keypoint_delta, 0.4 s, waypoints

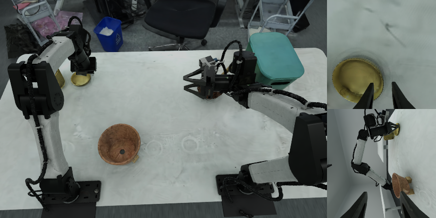R 84 522 375, -98 15 11, 14 99 -3, 53. L -344 693 550, -9 98 19, 99 7 13, 29. Camera 728, 1 89 47, 100 -1 0

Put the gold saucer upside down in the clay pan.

R500500500501505499499496500 L498516497505502497496502495
